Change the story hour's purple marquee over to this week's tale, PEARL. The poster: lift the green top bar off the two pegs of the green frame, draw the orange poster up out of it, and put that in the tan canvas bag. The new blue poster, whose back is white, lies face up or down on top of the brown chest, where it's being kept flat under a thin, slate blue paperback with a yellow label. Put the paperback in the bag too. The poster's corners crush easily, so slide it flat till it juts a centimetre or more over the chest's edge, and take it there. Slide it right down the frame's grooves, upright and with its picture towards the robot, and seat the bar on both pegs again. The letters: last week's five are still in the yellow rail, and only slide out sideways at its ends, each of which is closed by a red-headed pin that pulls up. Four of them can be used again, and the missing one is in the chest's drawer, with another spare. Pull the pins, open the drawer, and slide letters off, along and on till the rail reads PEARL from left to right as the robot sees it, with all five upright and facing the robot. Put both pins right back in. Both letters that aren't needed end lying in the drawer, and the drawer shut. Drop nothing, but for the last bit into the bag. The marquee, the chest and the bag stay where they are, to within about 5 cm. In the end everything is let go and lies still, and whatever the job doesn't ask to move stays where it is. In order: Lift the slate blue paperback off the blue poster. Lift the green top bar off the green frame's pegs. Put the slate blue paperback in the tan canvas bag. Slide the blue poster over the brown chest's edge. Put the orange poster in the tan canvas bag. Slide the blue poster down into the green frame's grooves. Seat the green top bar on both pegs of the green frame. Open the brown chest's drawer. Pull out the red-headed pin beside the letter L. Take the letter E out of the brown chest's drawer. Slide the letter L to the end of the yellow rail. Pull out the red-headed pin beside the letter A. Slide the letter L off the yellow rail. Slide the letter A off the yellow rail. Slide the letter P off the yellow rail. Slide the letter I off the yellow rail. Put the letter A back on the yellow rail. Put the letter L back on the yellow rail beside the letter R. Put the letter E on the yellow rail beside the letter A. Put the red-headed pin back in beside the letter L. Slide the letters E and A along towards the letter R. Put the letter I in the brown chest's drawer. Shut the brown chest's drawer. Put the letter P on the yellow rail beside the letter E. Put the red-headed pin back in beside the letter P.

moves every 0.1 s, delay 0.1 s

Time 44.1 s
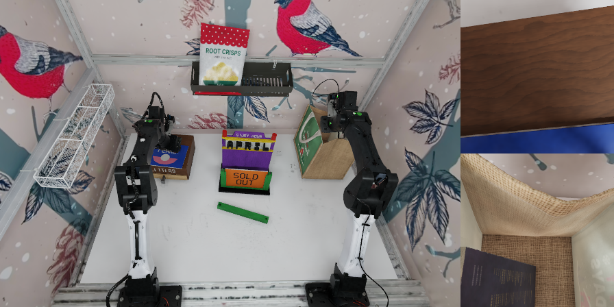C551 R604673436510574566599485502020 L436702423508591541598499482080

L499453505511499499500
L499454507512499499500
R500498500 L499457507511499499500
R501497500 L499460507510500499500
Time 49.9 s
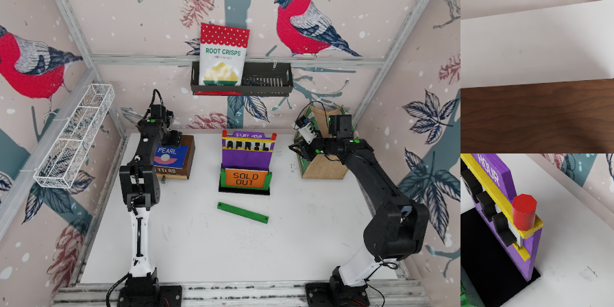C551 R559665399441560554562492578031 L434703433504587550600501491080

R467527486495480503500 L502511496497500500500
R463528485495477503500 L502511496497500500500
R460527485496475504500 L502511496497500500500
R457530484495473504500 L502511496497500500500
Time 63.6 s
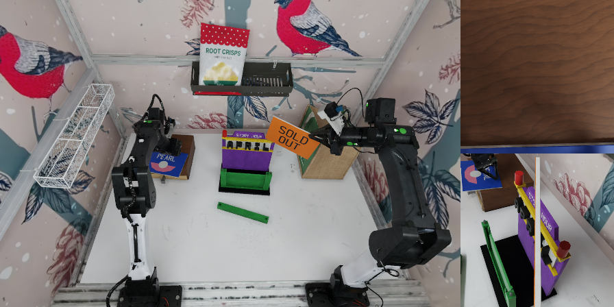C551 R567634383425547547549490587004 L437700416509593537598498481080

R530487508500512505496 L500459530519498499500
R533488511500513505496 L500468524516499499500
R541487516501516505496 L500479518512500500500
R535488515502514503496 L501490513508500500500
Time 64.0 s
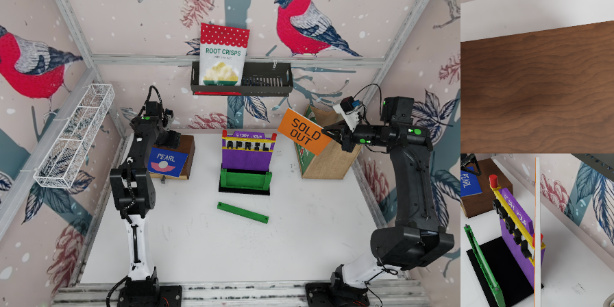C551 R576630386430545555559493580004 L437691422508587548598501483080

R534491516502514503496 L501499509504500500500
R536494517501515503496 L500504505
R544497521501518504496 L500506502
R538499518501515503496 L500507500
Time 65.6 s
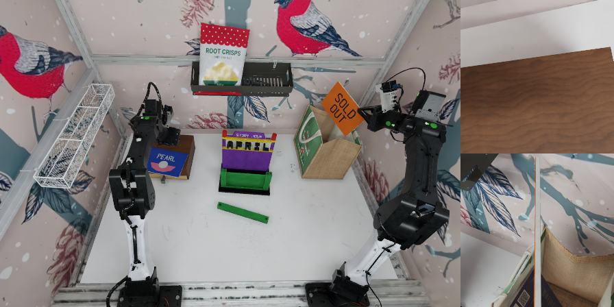C551 R613632414455537581588503547004 L437689425507584553599502483080

R509495518501506498496 L500504500
R508497514500506499496 L500503500
R509498512500506499496 L500503500
R509497511500506499496
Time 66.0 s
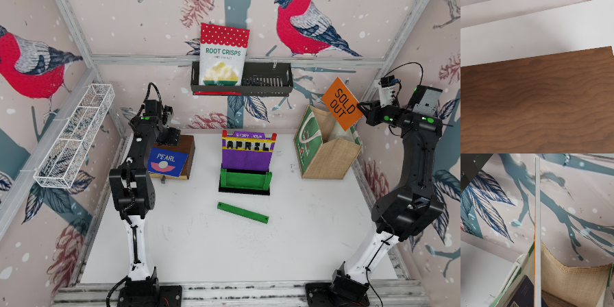C551 R613631419455536582588502547004 L437689425507585553599502483080

R509497508501505499496
R508496505501505499496
R508494503501505498496 L500502500
R508493502502505498496 L500505500499500500500
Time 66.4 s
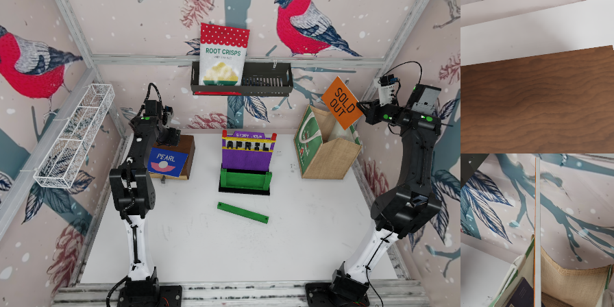C551 R614632421456536582588503547004 L437690425507585553599502483080

R508492502502505498496 L501506500
R508493502502505498496 L500503501
R508494502502505498496
R508494502502505498496
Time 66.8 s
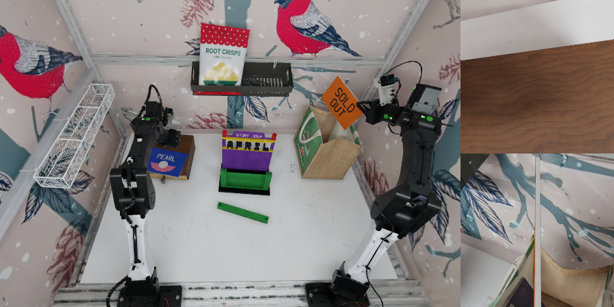C551 R614631421456536582588503547004 L437692424508586551599501483080

R508494502502505498496 L500499502
R508494502502505498496 L500499502
R508494502502505498496 L500499502
R506494502502504499496
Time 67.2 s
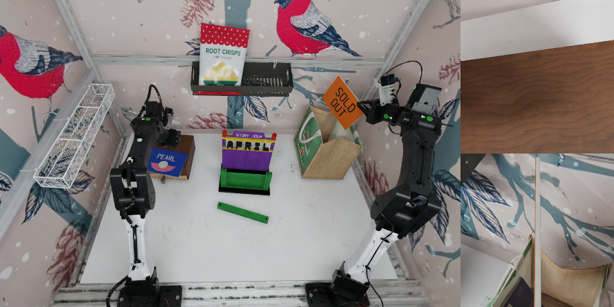C551 R615631421457537583589502545004 L437692424508585551599501483080

R504494500502503499496
R502495499
R500496498
R499495497
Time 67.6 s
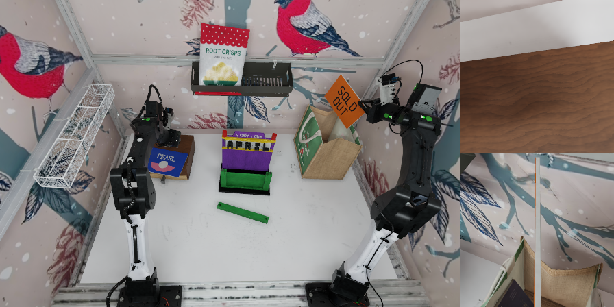C551 R616631422460536584591501542004 L437692425508585552599501483080

R498495497
R498495497
R498495497
R499497498
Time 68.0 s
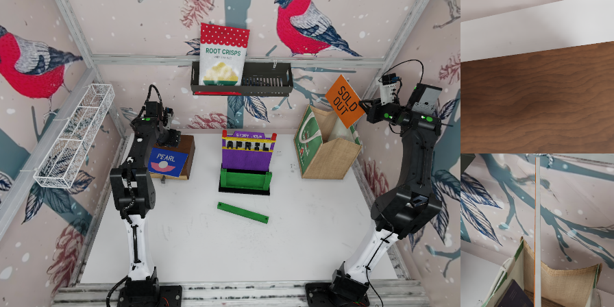C551 R616631422460536584591501542004 L437692425508585552599501483080

hold
hold
hold
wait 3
R499511501496499498496 L501492495504496496460
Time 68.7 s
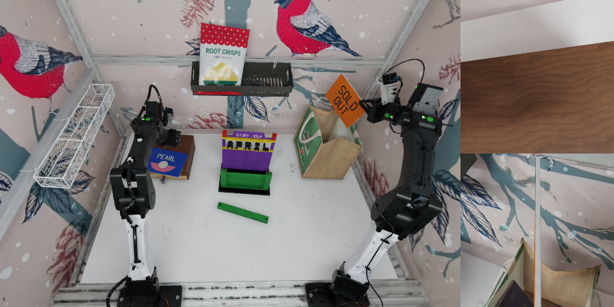C551 R616630422460536585591500542004 L437692425508585552599501483080

R499521502492499496496 L501485489509492493460
R499530502489499495496 L501484483512488490474
R500538505486500494496 L501470484517484488495
R500553508483500495496 L501458491522482487500
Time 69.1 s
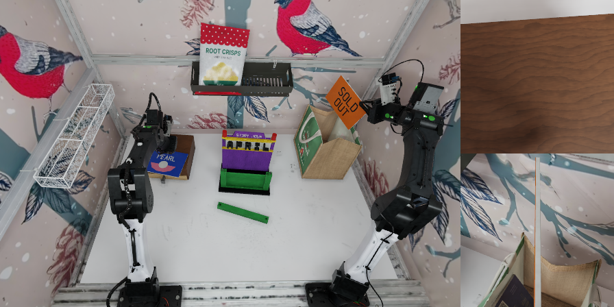C551 R615631420461539584591499542004 L437697419508585552599497490038

R501563508481500495496 L501459493524481486500
R500558506485500495496 L500464492523480485500
R500549504489500495496 L500469491522479485500
R499550504492500496496 L500470491521479485500
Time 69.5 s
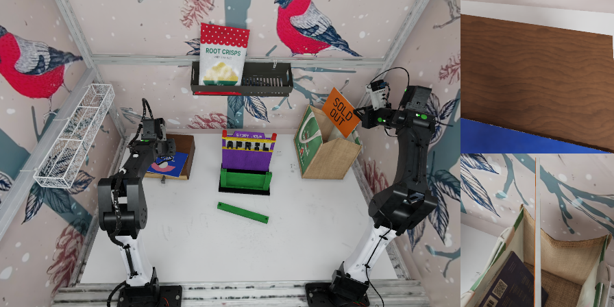C551 R615643421464551578591500542004 L438692414507575566599485507037

R499543505495499495496 L499468490522479485500
R500536505499499495496 L497468489522478485500
R500528505502499495496 L496469488522478485500
R500526505503499496496 L496470487522477485500
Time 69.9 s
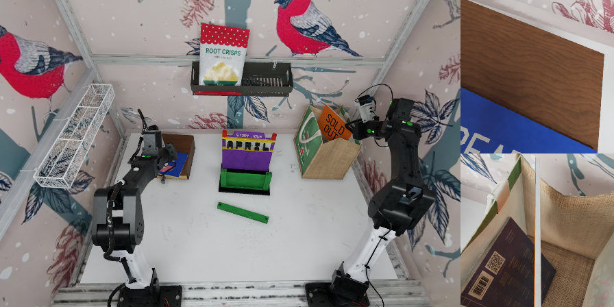C551 R615661422464559572591504542004 L439691409503564577593470522037

R500524505504499496496 L495472487523477485500
R500513506504499496496 L494473485522477486500
R500503505504499496496 L493474485523477486500
R499494505504499497496 L492474484523477485500
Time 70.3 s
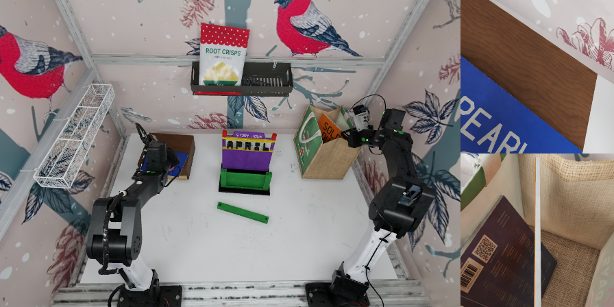C551 R615670422465560572591504541004 L440689404494552585583455533037

R498494504503498497496 L492475483523476485500
R498497502502499498518 L491476482522476485500
R497498501501499498518 L490476481522476485500
R498498501501499498515 L489478479522476484500
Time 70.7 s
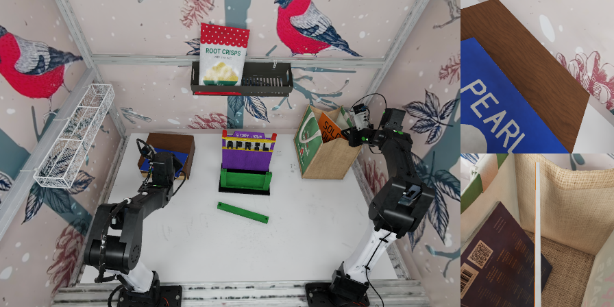C551 R615669423465558574591501542013 L441689399483540590570440540037

R498502499 L488480478522475484500
R498506499 L488485477521475485500
R499506498 L488489477521475485500
R499506498 L488490476521475485500
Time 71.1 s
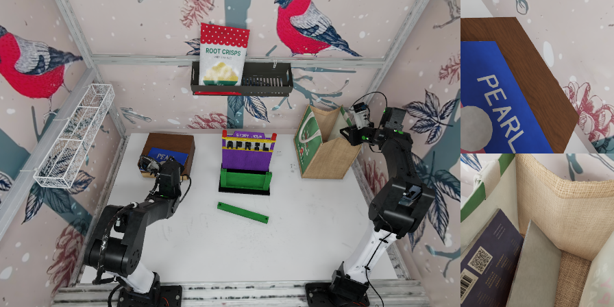C551 R615667423466557575590499543021 L441687394469529591553426542037

R500507498 L487493475520475485500
R500506498 L487496473519475484500
R500506499 L486497472518475484500
R500505499 L486498471518475484500
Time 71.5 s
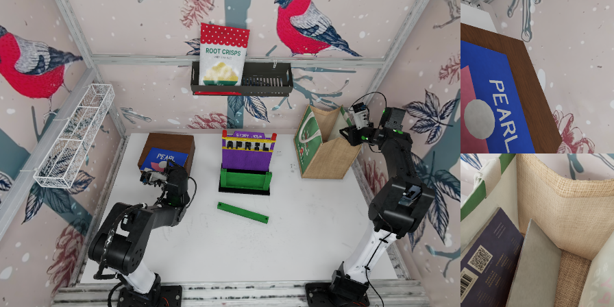C551 R615668423466558574590499543021 L441686388455518587535413536037

R500505499 L487499471518475485500
R500504500 L488501471517475485500
R500503500 L488501471517475485500
L488505470517475485500
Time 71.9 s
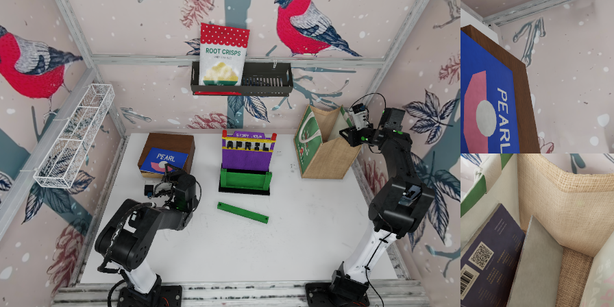C551 R615669423466558574590499543021 L441686383440511579516405526037

L488509470517475485500
L489521476514480488500
L489526482510484492500
L490528486507488495500
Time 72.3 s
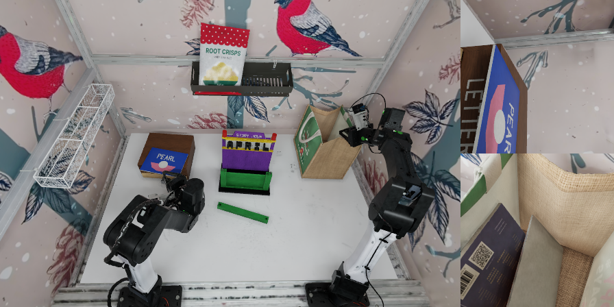C551 R615669423466558574590499543021 L440690377428509568500401513037

L492518489506491496500
R500501501 L493513491505494497500
L494511494504496499500
L495512495502497500500
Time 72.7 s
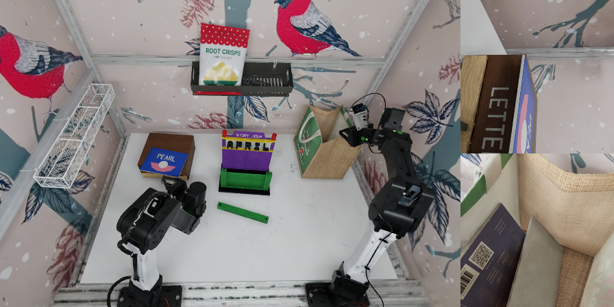C551 R615669423466558574590499543021 L439697376424509564495400508037

L495512495501497501500
L495508495500497501500
L494507495500497501500
L494508495499497502500
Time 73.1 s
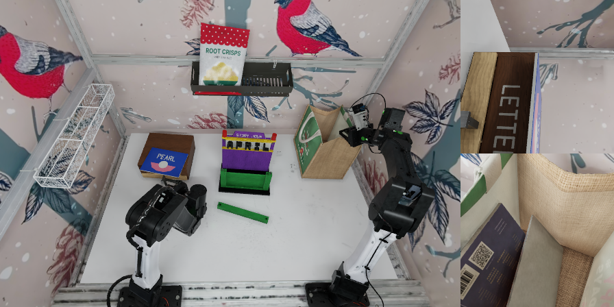C551 R615669423466558574590499543021 L439701376424508564494400506037

L495507495499497502500
L495504495498498502500
L495500495498498502500
R500501501499500501500 L496499494499497502500
